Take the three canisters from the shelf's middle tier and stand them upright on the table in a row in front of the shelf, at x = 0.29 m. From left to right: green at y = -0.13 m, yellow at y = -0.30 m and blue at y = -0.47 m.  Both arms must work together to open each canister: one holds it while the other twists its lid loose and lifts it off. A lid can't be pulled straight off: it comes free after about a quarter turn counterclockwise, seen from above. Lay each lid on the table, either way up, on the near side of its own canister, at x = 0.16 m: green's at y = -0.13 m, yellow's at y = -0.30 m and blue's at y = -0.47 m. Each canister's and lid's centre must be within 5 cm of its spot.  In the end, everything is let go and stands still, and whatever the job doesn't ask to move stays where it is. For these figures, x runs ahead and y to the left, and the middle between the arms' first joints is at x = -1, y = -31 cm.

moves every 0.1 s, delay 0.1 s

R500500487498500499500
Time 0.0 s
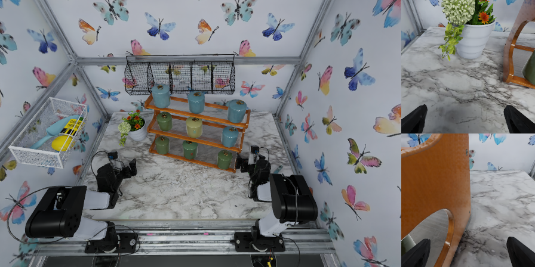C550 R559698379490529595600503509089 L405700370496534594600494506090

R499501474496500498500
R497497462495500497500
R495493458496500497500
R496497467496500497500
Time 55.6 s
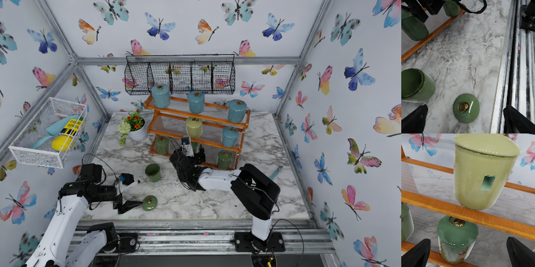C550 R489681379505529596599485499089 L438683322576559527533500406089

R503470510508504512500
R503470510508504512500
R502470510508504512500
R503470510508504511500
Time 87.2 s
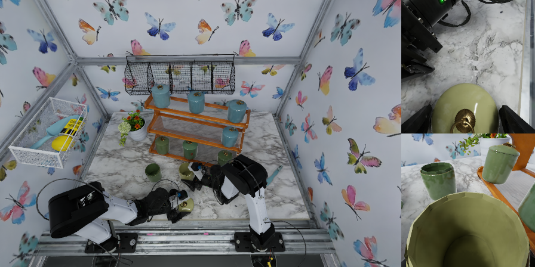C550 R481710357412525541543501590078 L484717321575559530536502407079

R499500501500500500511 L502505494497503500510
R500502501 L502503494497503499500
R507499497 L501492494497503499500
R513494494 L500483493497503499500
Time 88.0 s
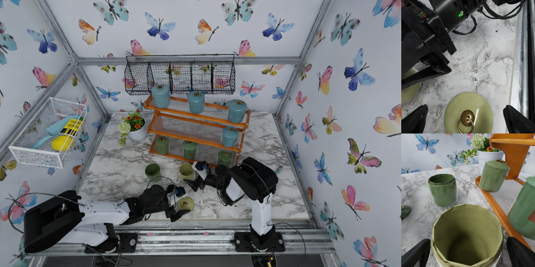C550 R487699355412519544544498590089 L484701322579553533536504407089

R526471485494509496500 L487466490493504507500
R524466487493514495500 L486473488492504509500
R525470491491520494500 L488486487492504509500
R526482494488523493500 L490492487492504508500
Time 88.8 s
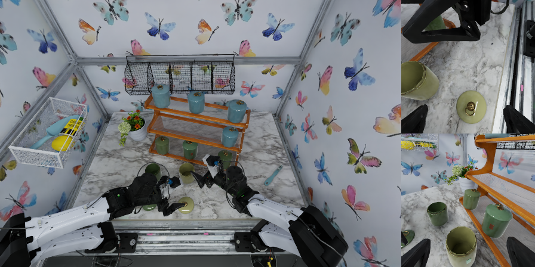C550 R498675350426516565566499576089 L479687322575559530536502407089

R533505511493530496500 L503495494497504499500
R536503513494531496500 L504494494498504499500
R536503513494532496500 L504493495498503498500
R537501513495532496500 L504493495498503499500
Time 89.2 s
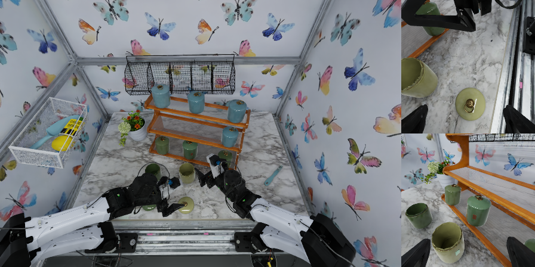C550 R505675352444521580582501557089 L479687321574560529535502407089

R537499512496532497500 L504493495498503498500
R539498511496533497500 L504493495498503498500
R539497510497533497500 L504493495498503498500
R539497510497532497500 L504493495498503498500
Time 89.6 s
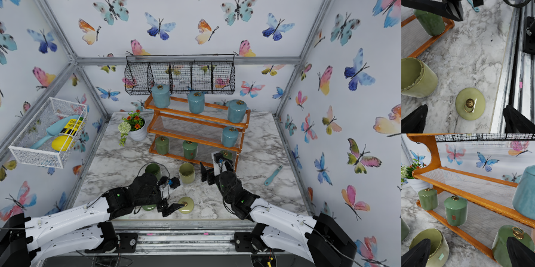C550 R512673355468522592595502532089 L479687321574560529535502407089

R539500510496532496500 L504493495498503498500
R537504513496529495500 L504494495498503498500
R532505515496526495500 L504494495498503498500
R526506512496519495500 L504494496499503499500
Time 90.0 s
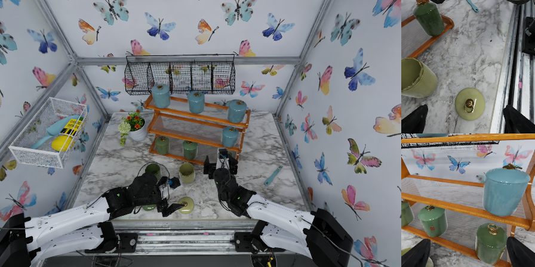C550 R520671360496523597600502504089 L479687321575560529535501406089

R523505511497516496500 L503494496
R521504510498513496500 L503495496
R518504511497511496500 L503496496
R516503510498509497500 L503496496
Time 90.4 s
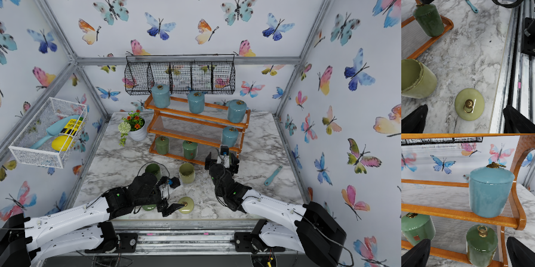C550 R524672363506524597600501493089 L479687321575560529535501406089

R513500508498508497500 L503496496
R512500507499507497500 L503496496
R512500508499507497500 L503496496
R513501509498507497500 L503496496
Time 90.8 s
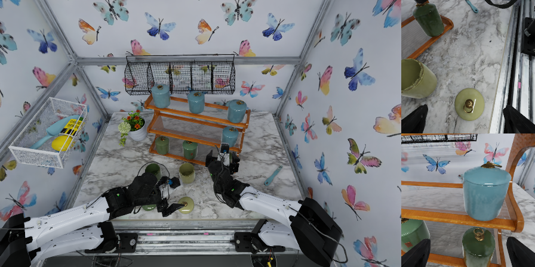C550 R525673366512524596599501488089 L479687321575560528535501406089

R511500507498506497500 L503496496
R509499504499505498500 L502498497
R509500501499504498500 L501500498
R509501501498504497500
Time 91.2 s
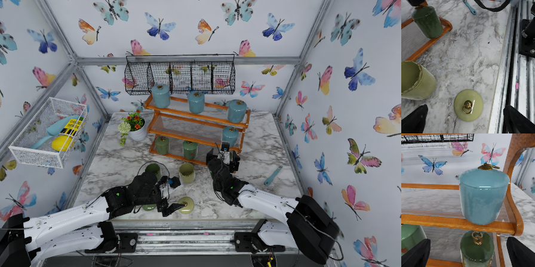C550 R526672367514524596599501486089 L479686321575560527534501406089

R509501501498504497500
R509502501498504497500
R509502501498504497500
R509502501498503497500
R509501500498503497500
R509501500498503497500
R508501500498503497500
R508501500498503497500
R508501500498503497500
R512502508498506497500
R515503515498508497500
R517504523498510497500
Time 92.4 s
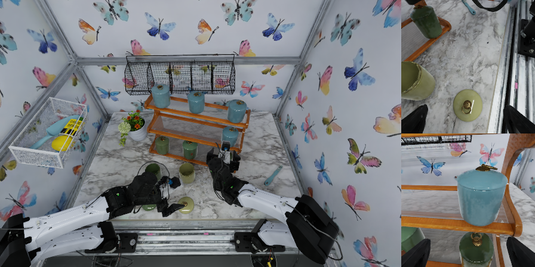C550 R528673369517524595598501482089 L480686320576560527533500406089

R517504527498511497500
R515501528499510498500
R514499525500509499500
R512498518500507499500
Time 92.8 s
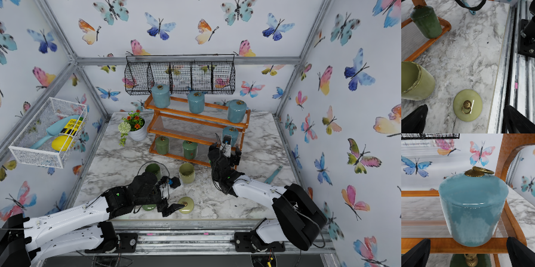C550 R531674377526525593596500474089 L480686320576560527533500406089

R510499515499506499500
R509500513499505498500
R509501512499505498500
R509502510499505498500
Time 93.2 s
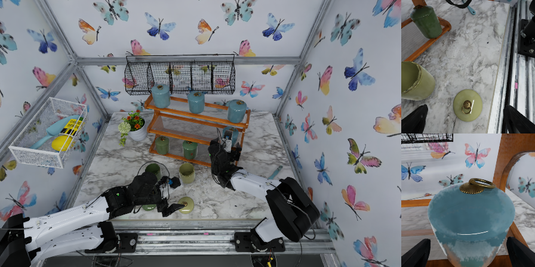C550 R533674382530525592595501469089 L480686320576560527533500406089

R508501508498504498500
R508500508499504498500
R509500508498504498500
R509503508498505498500
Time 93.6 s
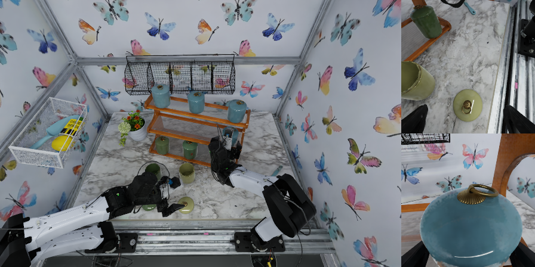C550 R534673385532524591594501466089 L480686320576560527533500406089

R508502506498504498500
R506503503498503497500
R506503501498503497500
R506503501498502498500
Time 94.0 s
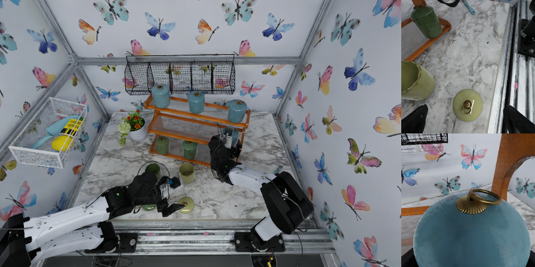C550 R534673386534524591594501465089 L480686320576560527533500406089

R506502500498502498500
R506502500498502498500
R506502500498502498500
R506502500498502498500
R506502500498502498500
R506502500498502498500
R505502500498502498500
R503502500498501498500
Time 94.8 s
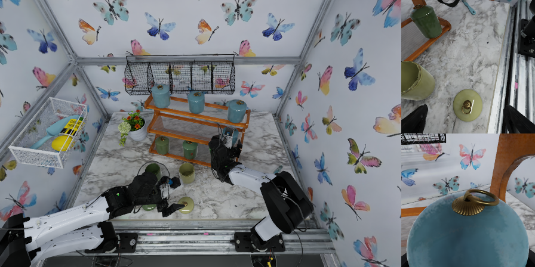C550 R535674386535524591593501464089 L480686320576560527533500406089

R502502500
R501502500
R501502499
R501502499
R501502499
R501502499
R501502499
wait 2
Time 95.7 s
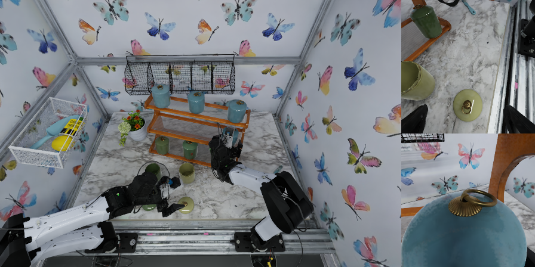C550 R536674386536525590593500463089 L480686320576560527533500406089

hold
hold
hold
R500500500500500499460
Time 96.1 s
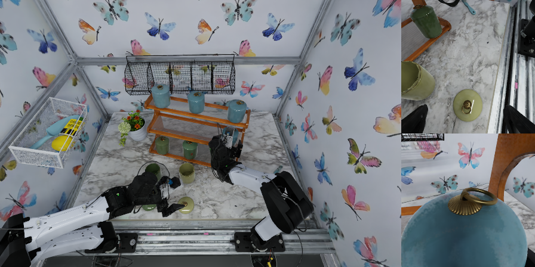C550 R536674386536525590593499463089 L480686320576560527533500406089

R500499500500500499460
R500499500500500500460
R499499500500500500460
R498493501503499502460
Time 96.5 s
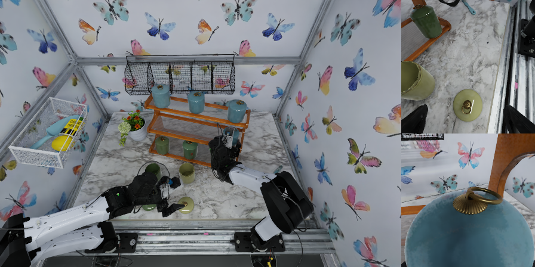C550 R536674386536525590593498463075 L480686320576560527533500406089

R496487502505498505490
R496487501505498505490
R496487501505498505490
R496487502505498505490
R496487502505498505490
R496487501505498505490
R496487501505498504490
R496487501505498505490
R496487502505498505490
R496487501505498505490
R496487501505498504490
R496487501505498504490
R496487501505498505490
R496476496506499501490
R496465491508499497490
R492459478508497498490
R488456467509494499490
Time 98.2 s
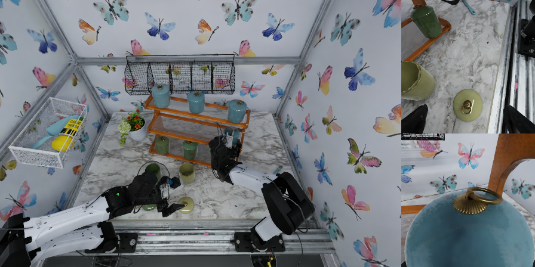C550 R536672385536525590593496464075 L480686320576560527533500406089

R490465469508494501490
R492479465505493501490
R492490462502491500490
R490493459501489501490
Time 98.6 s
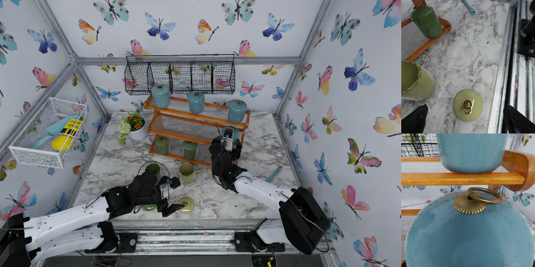C550 R532664374528520594596496472075 L480686320576560527533500406089

R486491463503484502490
R484493470504481503490
R479499476503476502490
R474500481503472501490
